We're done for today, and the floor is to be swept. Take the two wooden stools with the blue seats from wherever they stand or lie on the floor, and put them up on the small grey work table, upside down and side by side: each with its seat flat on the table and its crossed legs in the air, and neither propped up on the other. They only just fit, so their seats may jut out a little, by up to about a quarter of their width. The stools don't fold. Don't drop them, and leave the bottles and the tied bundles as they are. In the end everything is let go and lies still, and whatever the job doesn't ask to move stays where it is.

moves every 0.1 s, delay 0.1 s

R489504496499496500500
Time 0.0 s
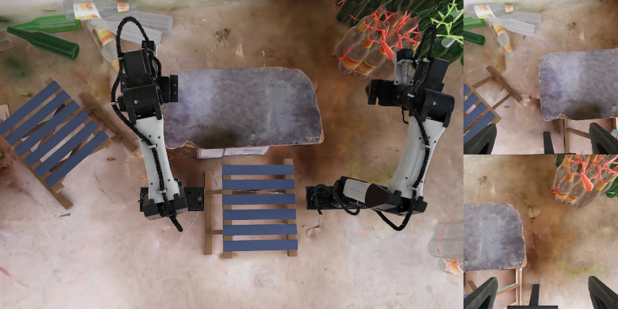C577 R633746353498587549600501502094 L472746349501587550600499500094

R477508491499493499500
R462514484498487499500
R453513479500484498500
R447515472502481499500
R443519468502479499500
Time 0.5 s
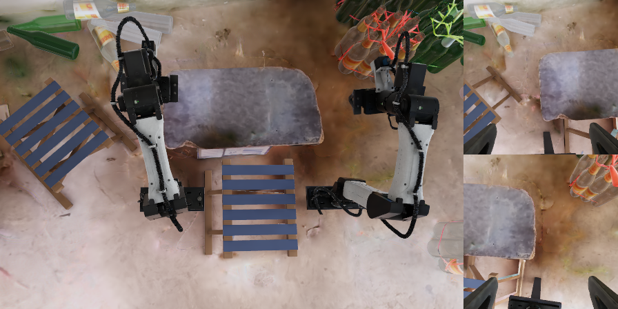C577 R620752347491590543598501519094 L472746349501587550600499500094

R441525462502476499500
R441527460502474499500
R445530458503474500500
R447531457504474501500
R449533456504473502500
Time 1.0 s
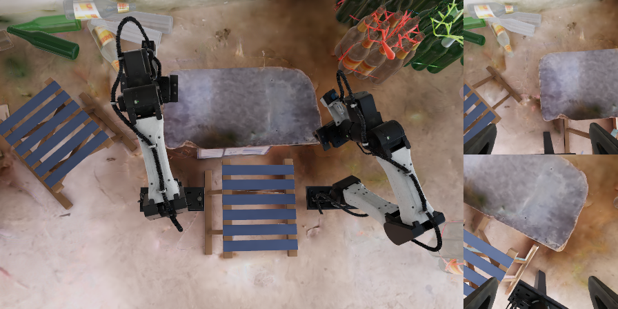C577 R592767325474591532578500562094 L472746349501587550600499500094

R449532455505473503500
R450531454505473505500
R451531452506473506500
R454530449505473508500
R456529446505473510500
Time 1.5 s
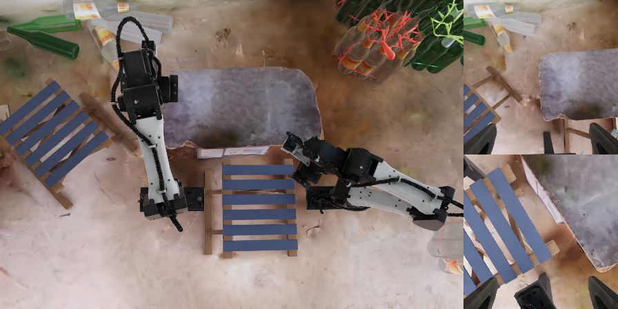C577 R574784300463591516539499592094 L472746349501587550600499500094

R462528446504475511500
R466527447503477511500
R471525455502482511500
R474525462501486509500
R477524475500492508500
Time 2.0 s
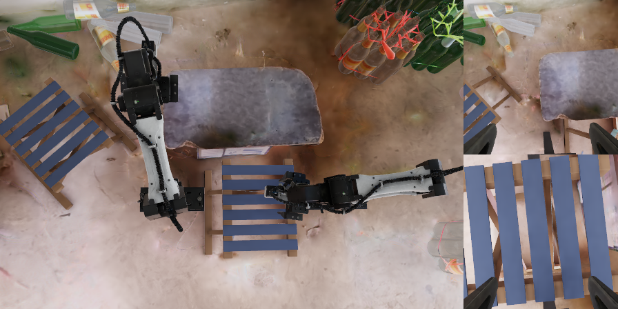C577 R567798278455589503505499600094 L472746349501587550600499500094

R479522483500495507500
R483512492500499506500
R485501495500500506500
R488495498500501506500
R492496499501501504500
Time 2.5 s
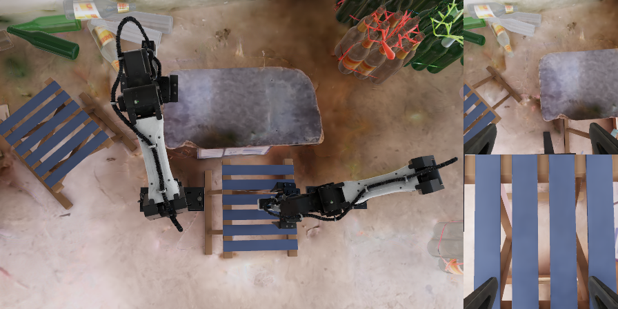C577 R563806273453588499497500600094 L472746349501587550600499500094

R495497500501501503500
R496498500
R497498501
R498499500
hold
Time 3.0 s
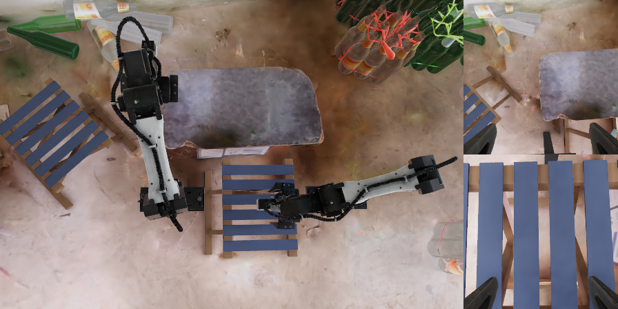C577 R561805273450587500498499600094 L472746349501587550600499500094

hold
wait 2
R500503501
R499506502
R499506502
R498508503
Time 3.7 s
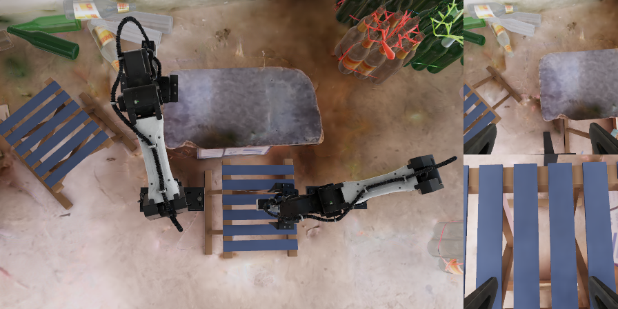C577 R561806272450587500499499600094 L472746349501587550600499500094

R497508502499499500500
R497507502
R497507501
R496506500
R497506499499497500500
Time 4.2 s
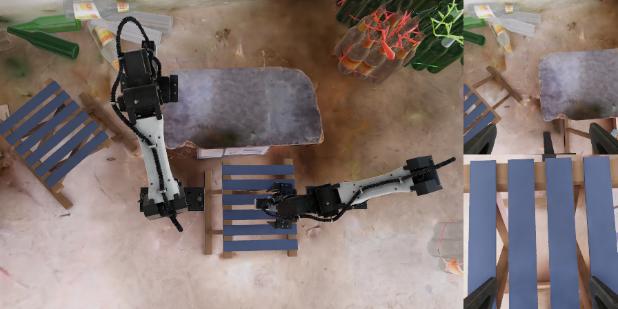C577 R560808273450587501500499600094 L472746349501587550600499500094

R497507500499497500500
R496507499499497500500
R497506499499497500500
R497506499499497500500
R496507499
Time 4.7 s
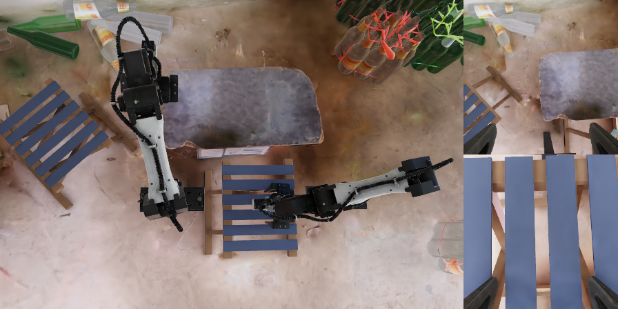C577 R558811273450586501499498600094 L472746349501587550600499500094

R497506499
R497507499
R497507499
R498506499
R497507499
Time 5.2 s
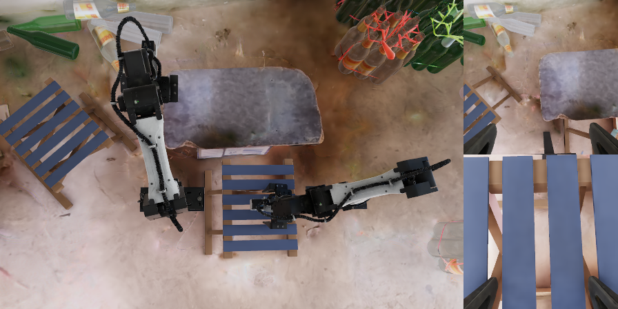C577 R557813273450586501499498600094 L472746349501587550600499500094

R496507499
R496509499
R496509499
R497506499
R499504498498497499500
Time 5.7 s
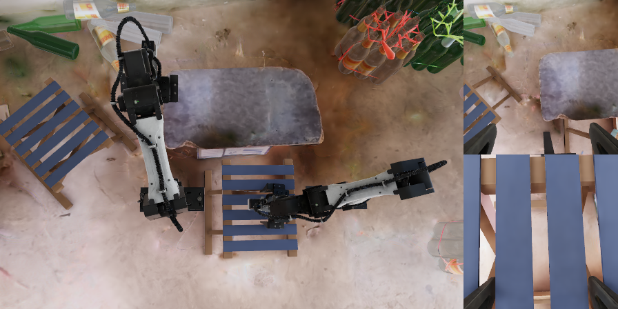C577 R555815274449586502500498600094 L472746349501587550600499500094

R501504498498497499500
R501504498498497499500
R501504498498497499500
R501504498498497499500
R501503498499497499500
R502503498
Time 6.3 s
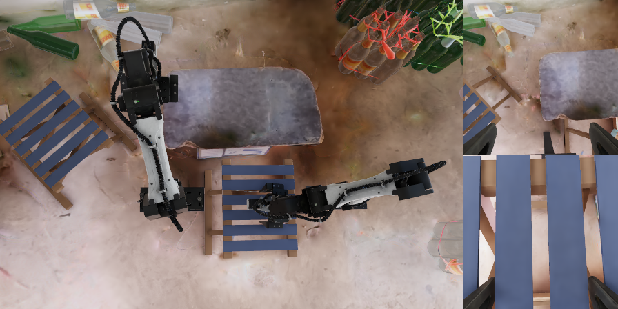C577 R555815273449586501499498600094 L472746349501587550600499500094

R502503498
R502503498499498499460
R502503498499499499460
R502502499499499499460
R502502499499499499460
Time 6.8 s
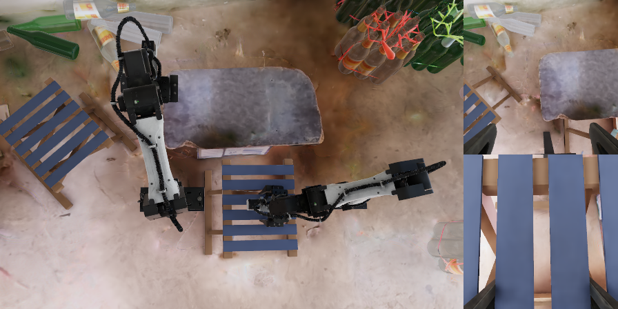C577 R555816273449586500498498600083 L472746349501587550600499500094

R502502499499499499460
R502502499
R502502499
R502502499
R502502499
R502502499
R502502499
R502502499
R502502499
R502493499
R502484499
R502470499
R502456499
R498439494497499501490
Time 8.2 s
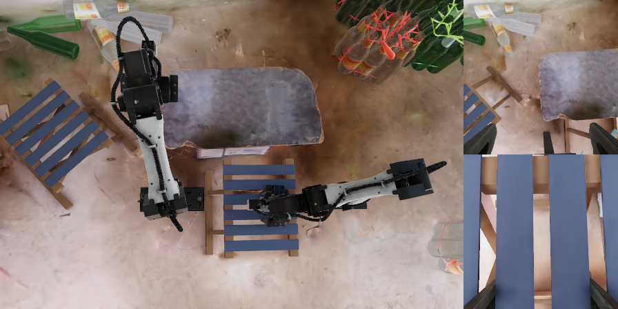C577 R558815273455589500497499600083 L472746349501587550600499500094

R488423489495499506490
R478427489495499512490
R471424483489500516490
R469435484489501519490
R468428478484502520490
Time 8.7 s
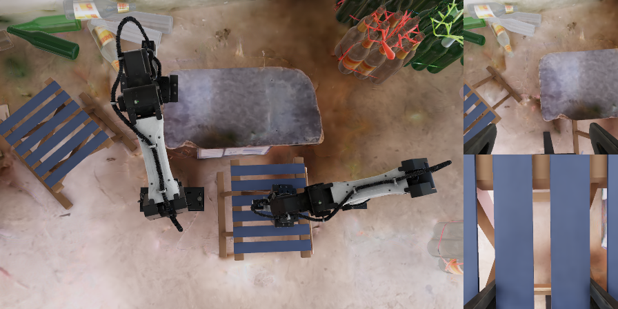C577 R562807272466594497496501600083 L472746349501587550600499500094

R469435481486502520490
R468429477482503520490
R469434480485503520490
R468429476481503521490
R469433479483502521490
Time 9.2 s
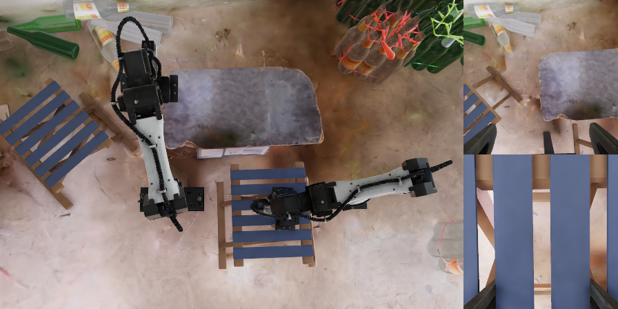C577 R562801268466593488497511599083 L472746349501587550600499500094

R470437482486502521490
R470431478482502521490
R471433481484503521490
R471434482485502521490
R470428477480502522490
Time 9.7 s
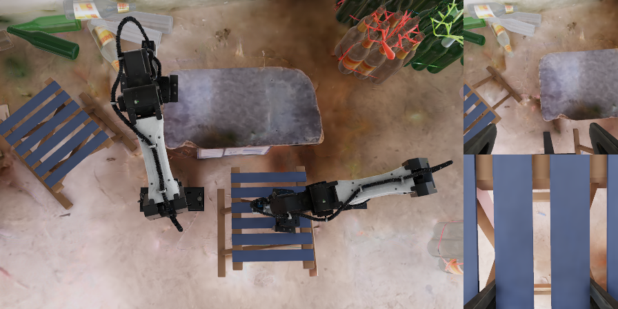C577 R561798265467592482500519598083 L472746349501587550600499500094

R471430479482502522490
R471432480483502522490
R472435482485501522490
R473426479481502522490
R473427480481501522490
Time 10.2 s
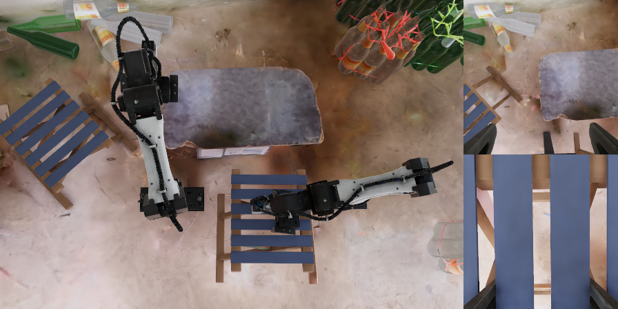C577 R561796264466592478503524597083 L472746349501587550600499500094

R473428480482501522490
R473432480484500523490
R474435481486499522490
R476425477480501522490
R475425477480500522490
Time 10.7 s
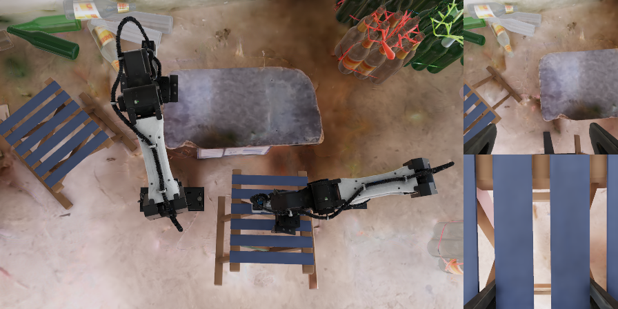C577 R560793263466591475505528596083 L472746349501587550600499500094

R476429478481500522490
R480425478479500519490
R486419479476502516490
R487423481478502516490
R486432480480500517490
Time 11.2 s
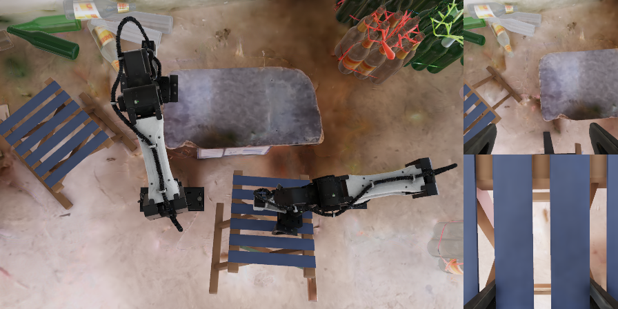C577 R559782262462586467511540591083 L472746349501587550600499500094

R492425481479501517490
R492431483481500516490
R496415484477502515490
R494422482479500517490
R493429481481498518490
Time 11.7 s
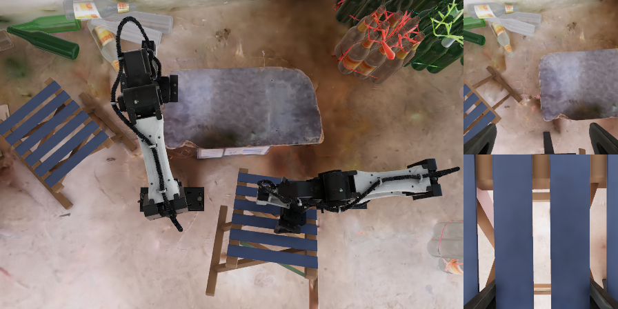C577 R560775263461584463517546587083 L472746349501587550600499500094

R496424483480499518490
R497430483482498516490
R500417487480501516490
R497425483482499517490
R497420485481500517490
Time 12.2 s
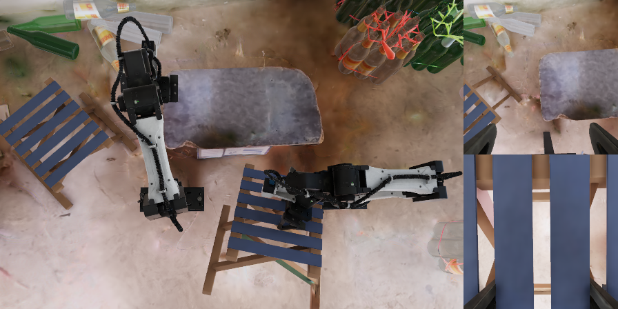C577 R561766265458582461523551583083 L472746349501587550600499500094

R497419487481500517490
R497428486482499516490
R495432486483498517490
R493437485485497516490
R494443483485496515490
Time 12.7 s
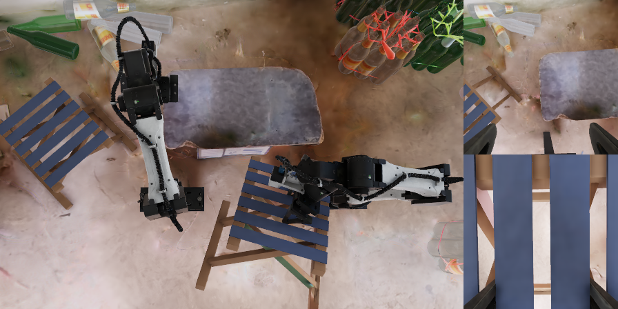C577 R562754268452579461528556578083 L472746349501587550600499500094

R493447481486495516490
R493452479486494517490
R493453479486494517490
R493453479486494517490
R492452479486494517490
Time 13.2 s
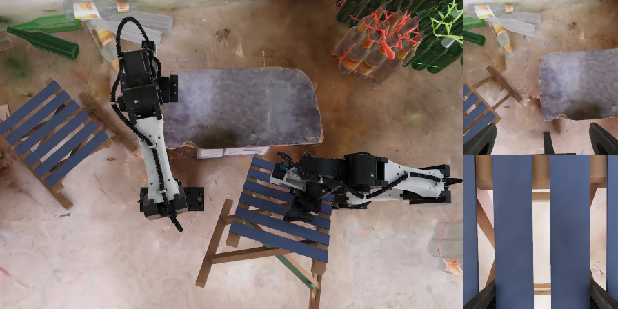C577 R562751269452579461530556577083 L472746349501587550600499500094

R491454479487493517490
R492460480488493516490
R494471482490493513490
R496481485492494509490
R498485488494495507490
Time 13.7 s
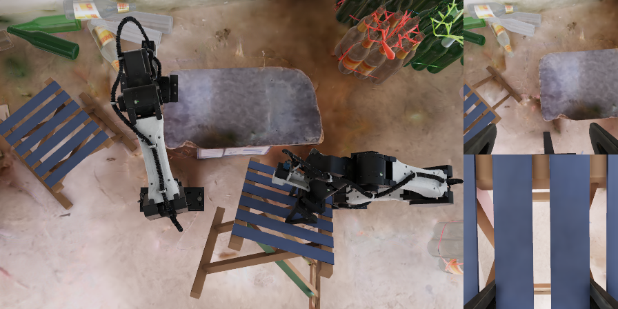C577 R561743266446572455524564573083 L472746349501587550600499500094

R499488491496496506490
R499491493497496505490
R499493495498497504490
R498496497499498502490
R499499499
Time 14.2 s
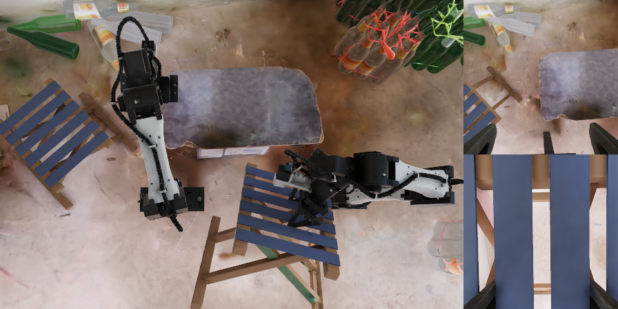C577 R560740263444566450518569571083 L472746349501587550600499500094

hold
hold
hold
R501496502500502498490 L500500500500500500466
R503492504500504496490 L500500500500500500466
R506487507500507493490 L500500500500500500481
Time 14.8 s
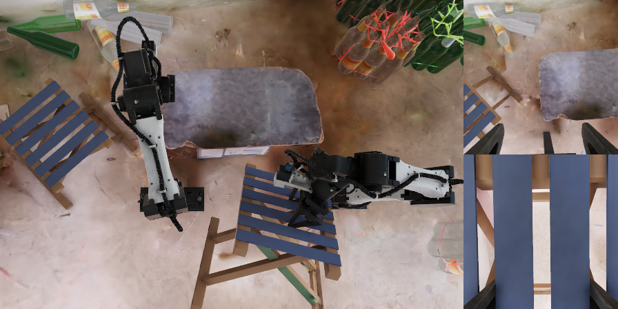C577 R560738263443565450517569571083 L472746349501587550600499500070

R508488511500511488490
R505491519504513485490
R502495528509515484490
R496503535516513487490
R491511539522510491490
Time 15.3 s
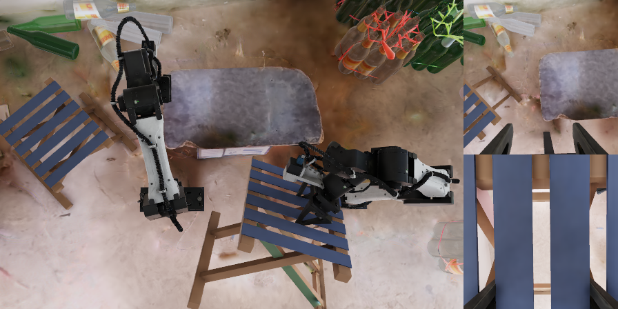C577 R561723267439566456521567571083 L472746349501587550600499500060

R490520540527506492490
R490525541529503492490
R493530543531500491490
R495531544531499490490
R499533546532497489490
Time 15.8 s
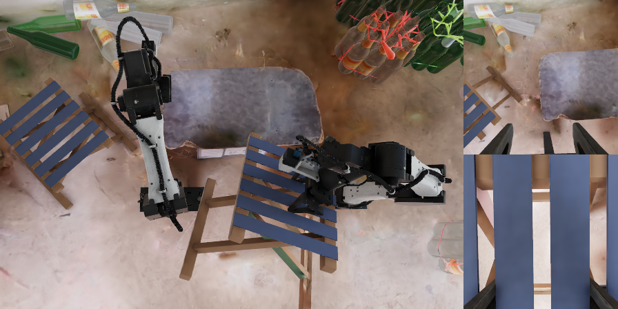C577 R558725275439574471521550584083 L472746349501587550600499500060

R502535548532497487490
R504537552533496485490
R506540556533497482490
R507542562532499479490
R509543567531501477490
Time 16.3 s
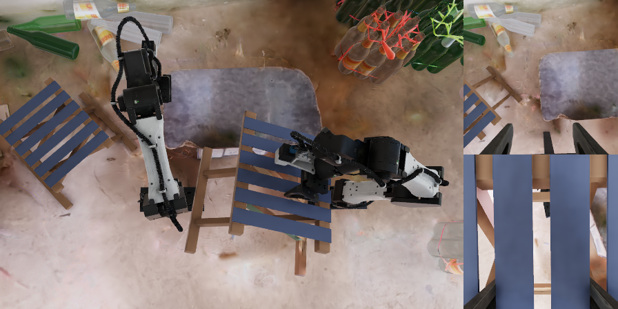C577 R556729286441580487514526596083 L472746349501587550600499500060

R511541562528503477490
R514536564524507478490
R515530565521510479490
R514526566519512480490
R515522568517515481490
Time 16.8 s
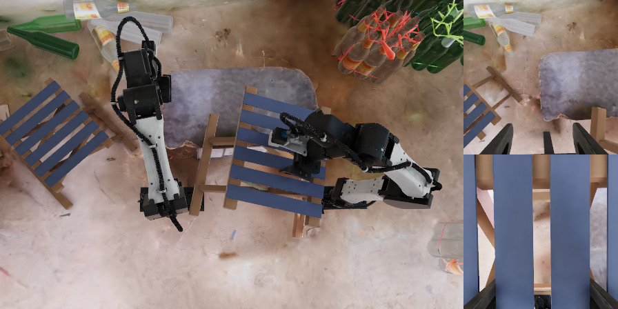C577 R556735302448585503519508598083 L472746349501587550600499500060

R517515569516518483490
R518509565515518486490
R521509563512520487490
R523511562509523487490
R523517556504524487490
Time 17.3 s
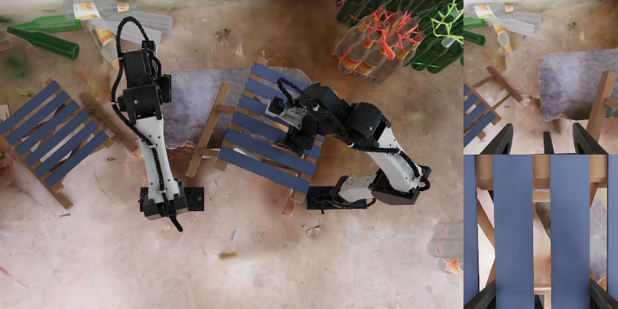C577 R556735320451586515537504593083 L472746349501587550600499500060

R523521549499525487490
R522522538495525489490 L503499500501500498500
R521522529492525491490 L506497500502499497500
R520519521490524493490 L512495501505499493500
R519518517489523495490 L517492501507498490500
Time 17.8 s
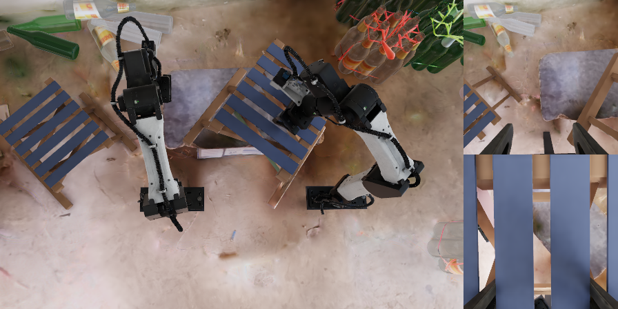C577 R558737333454587519558513580083 L472746349501587550600498500060

R518515515488522497490 L524487501510498485500
R518512514488522498490 L529481502513497482500
R517510514489522499490 L532478502515497478500
R516507513489521501490 L533477502515496476500
R515504512490519502490 L533477502515496474500
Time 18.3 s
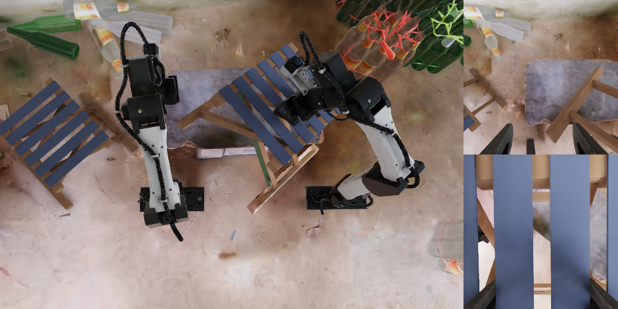C577 R559736336449585516571531563083 L479744349512581558599483503060

R515502511491518503490 L532476503515497473500
R514501510491516503490 L531475503514497473500
R513499508492515504490 L530474503514497473500
R512499507492514505490 L528474503514497472500
R511499506492512505490 L526474503513498472500
